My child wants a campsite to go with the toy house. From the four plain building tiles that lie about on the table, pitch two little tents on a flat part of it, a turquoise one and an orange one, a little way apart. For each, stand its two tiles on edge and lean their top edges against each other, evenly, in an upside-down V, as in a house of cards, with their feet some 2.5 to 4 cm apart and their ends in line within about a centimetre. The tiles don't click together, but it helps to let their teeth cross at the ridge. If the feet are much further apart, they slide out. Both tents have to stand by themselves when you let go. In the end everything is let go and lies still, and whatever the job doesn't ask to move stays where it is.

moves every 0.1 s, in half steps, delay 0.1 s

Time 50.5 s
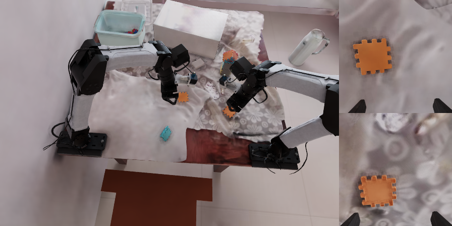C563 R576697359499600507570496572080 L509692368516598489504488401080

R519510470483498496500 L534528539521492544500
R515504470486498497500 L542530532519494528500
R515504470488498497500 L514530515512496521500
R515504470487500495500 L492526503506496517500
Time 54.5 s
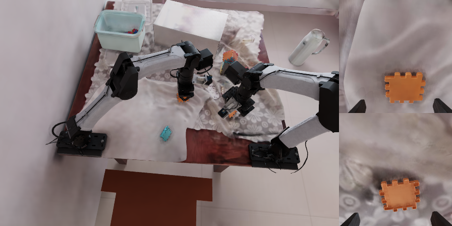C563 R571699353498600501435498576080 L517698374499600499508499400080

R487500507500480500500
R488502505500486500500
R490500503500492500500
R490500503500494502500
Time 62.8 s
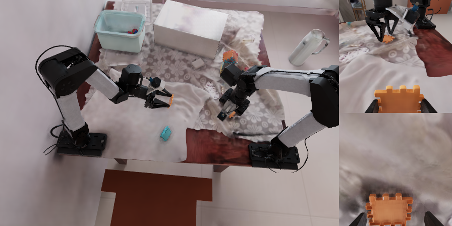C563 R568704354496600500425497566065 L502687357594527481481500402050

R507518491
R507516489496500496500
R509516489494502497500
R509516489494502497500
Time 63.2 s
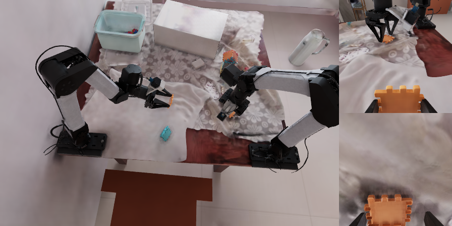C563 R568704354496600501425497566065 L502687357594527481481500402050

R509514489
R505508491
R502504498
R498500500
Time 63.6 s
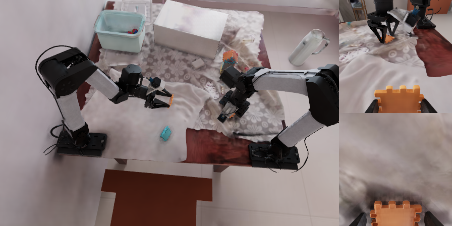C563 R569706353498600498425500566065 L502687357594527481481500402050

hold
R498500500500500500494
R498500500500500500494
R498500500500500500488
R498498500500500502488
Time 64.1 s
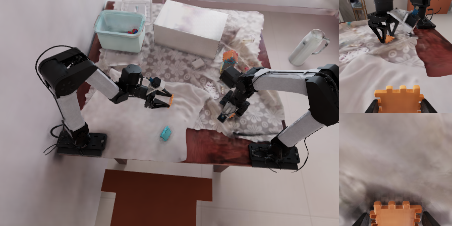C563 R569706353498600498426500567056 L502687357594527481481500402050

R498498500500500502488
R498498500500498500488
R498498500500500500488
R498498500500500500494
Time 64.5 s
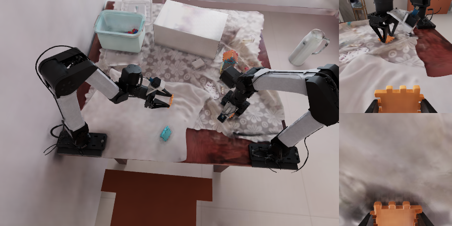C563 R569706353498600498426500567050 L502687357594527481481500402050

R500498500500500500494
R500486500500500500494 L492498497500502500500
R500474500500500500504 L483498496
R488462503505516508500 L479494494502504498500
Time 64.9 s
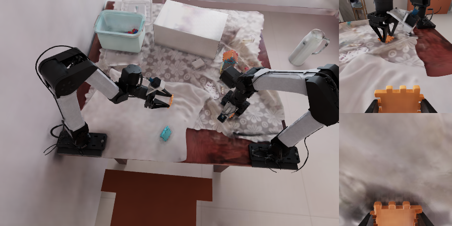C563 R569706353498600498426500567050 L502688357594528481481499402050

R477452508508532515500 L477486496504504496500
R449438515517546530500 L478480498509502491500
R426428522525552544500 L476476499511500489500
R403424518526554558500 L481484496511500491500
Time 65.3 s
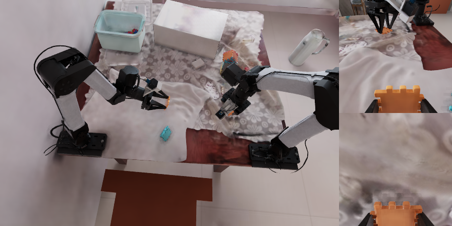C563 R567701354491600503436492577050 L498690356594529481481496402050

R393424513525556568500 L489488495511502491500
R390434503518556577500 L499490494511502491500
R385434500512552581500 L503496492509502491500
R379430500507548590500 L505502491507502493500
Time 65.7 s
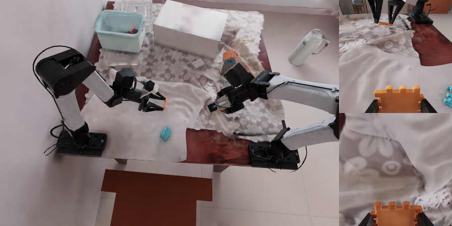C563 R553692353466592520463468587050 L496691355594528482482497402050

R374420505504544596500 L507506493506502495500
R374412503497538603500 L509504493506502495500
R372402503493532609500 L511502493504502496500
R375394499489522612500 L509502493
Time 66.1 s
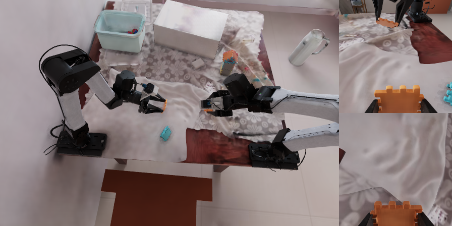C563 R537687351437572529499462593050 L496693353594528481481498402050

R377386493486516614500 L508500495
R389400491481508607500 L508498497
R398414488476504601500 L508496497
R410448489474500581500 L508496497
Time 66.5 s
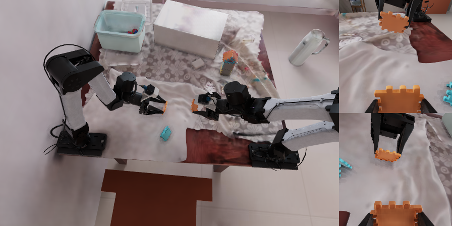C563 R525683348417548528518476595050 L496694353594527481481498402050

R416472487475498567500 L506494499
R427488490483496548500 L506494499
R435498495488498535500 L504494500
R442482502497498530500 L504494500
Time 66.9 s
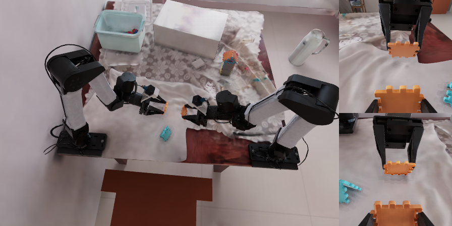C563 R515693346410538521522497598050 L496694353594527481481498402050

R441468508505498530500 L504496500
R451462511509498527500 L504496500
R461468508508498523500
R473470507508500519500
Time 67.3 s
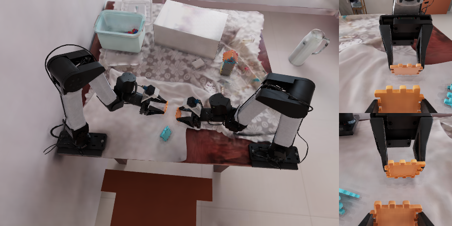C563 R510697346408535519521502598050 L497694352595527481481499402050

R476470504508500515500
R478464504508500515500
R478460504510500517500
R482464504508500515500
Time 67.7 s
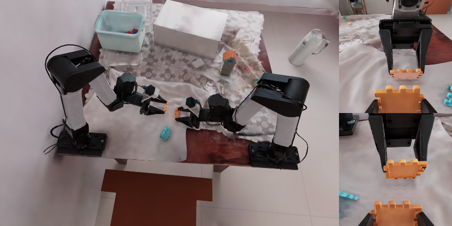C563 R509698347408534519521502598050 L497694352595527481481500402050

R482464504508500515500
R482466504508500515500
R484468504507500513500
R490476505505500510500
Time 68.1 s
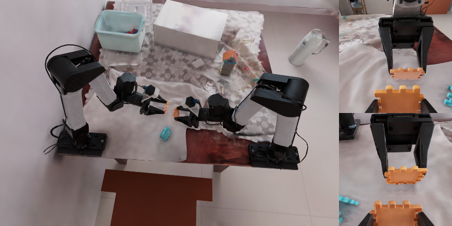C563 R507695347407530519520501598050 L497694352595527481481500402050

R494484505505500506500
R498492504
R500496502
hold
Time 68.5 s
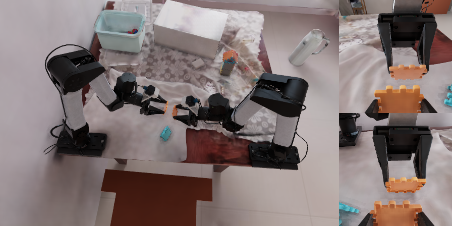C563 R506693347406527519520500598050 L497694352595527481481500402050

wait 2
R496508504 L504506498
R491512507 L510512495500502502500
R489516509 L513516493
R489518509500498500500 L516514496
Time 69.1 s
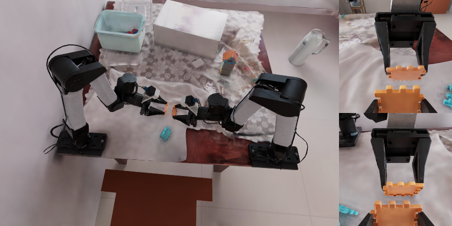C563 R505694348406527519520500598050 L498695351594528480480498402050

R493518507 L514514501
R494518505 L511512505
R494516503 L509512505
R496514502 L509508505
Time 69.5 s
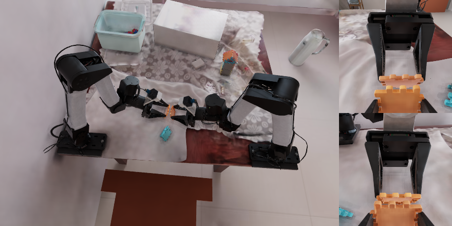C563 R504697348406528519520500598050 L499698350594529480480498402050

R496508502 L509502505504500496500
R498504500 L509502505
L505502506
L504502504
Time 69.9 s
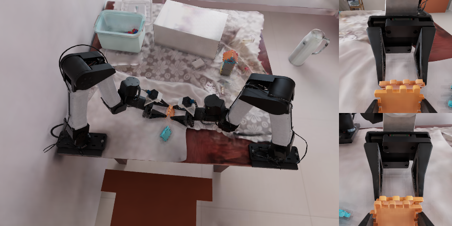C563 R504698348406527519520500598050 L500699351594527480479500402050

R500506502 L502502502
R500506502 L502502502
R500506500
hold
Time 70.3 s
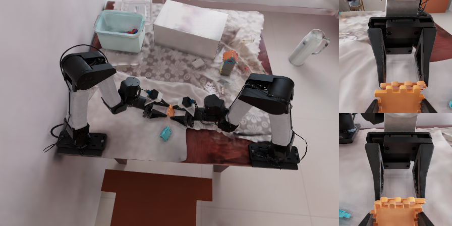C563 R503698348406527519520500598050 L500699351594527480479500402050

hold
hold
hold
hold
R502500502500502500519 L500502500500498500519
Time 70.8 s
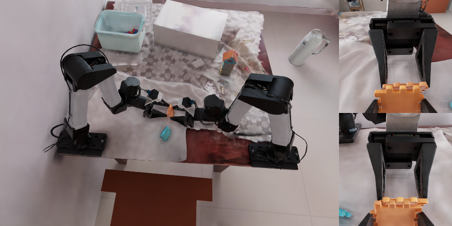C563 R503698348405527518519500598050 L500699351594527480479500402050

R502500502500502500519 L500500500500500500519
R502500502500502500513 L500500500500500500512
R502500502 L500496500
R506498499 L496494502
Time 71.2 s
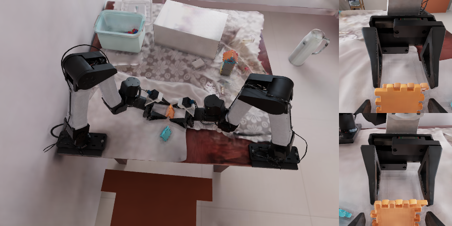C563 R503698348405527518519500598068 L500699351594527480480499402068

R510496499 L492492503
R524480496497502492500 L476476504503500508500
R540466494496502484500 L462462506504500516500
R555486486491500467500 L441480490495504531500
R562520477483498453500 L424522470483508548500
R566530473481496452500 L424530468481508548500
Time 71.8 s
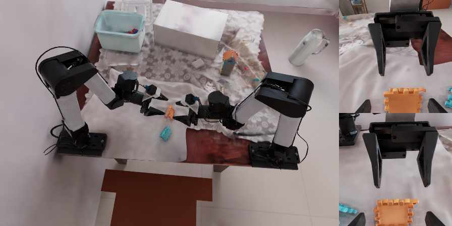C563 R508690348407531519520499598068 L496692352592534482481501402068

R567522471483498455500 L431504479488506539500
R554486478491498473513 L454462501502504520513
R541460486497498486512 L471442515511502507513
R531474491497498490507 L479462514506502503507
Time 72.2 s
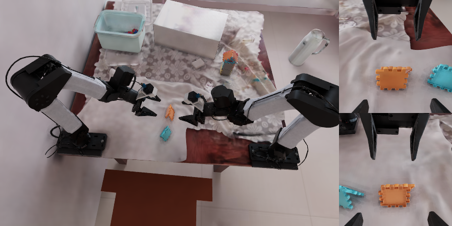C563 R513688346411543518520500598076 L489690351587545480480496402077

R525488491497498490500 L479480512502500504500
R515500490497498492500 L484490506
R511500491497498494500 L490488501
R507498491 L494484501
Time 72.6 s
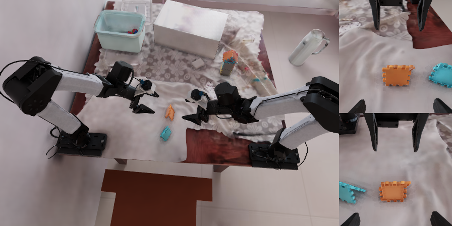C563 R516685346413545518520500598080 L487688353586548481480497402080

R505494493 L496482502
R505494493 L496482504506502495500
R505492493 L498484504
R503492494 L500490502
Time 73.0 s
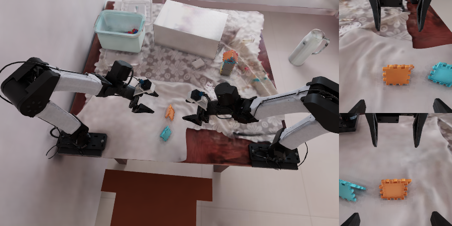C563 R517686346413546518520500598080 L487687353586548482480498402080

R502496496 L500496498
R502502496
R500504496
hold
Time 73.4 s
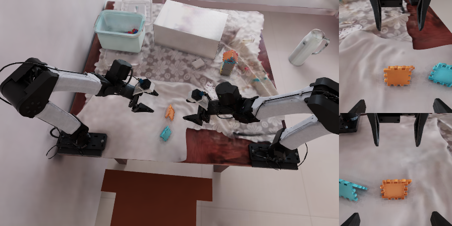C563 R517685346413547518520500598080 L487686353586547482480499402080

hold
hold
hold
hold
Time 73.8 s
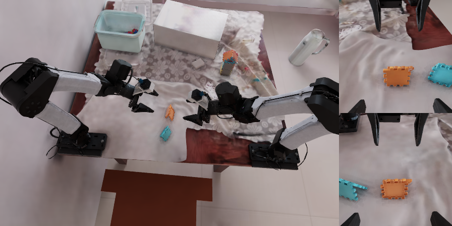C563 R517685346413547517520500598080 L487686353586547481479499402080

hold
hold
hold
hold
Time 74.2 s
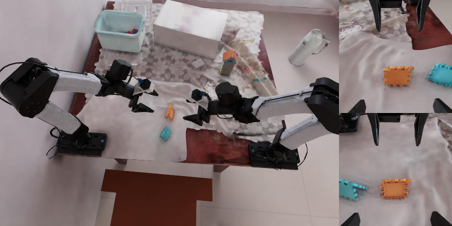C563 R517685346413547517520500598080 L487686353586547481479499402080

hold
hold
hold
hold
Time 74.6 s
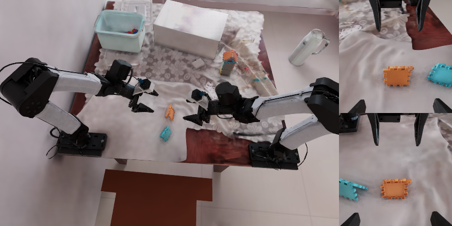C563 R517685346413547517520500598080 L487686353586547481479499402080

done
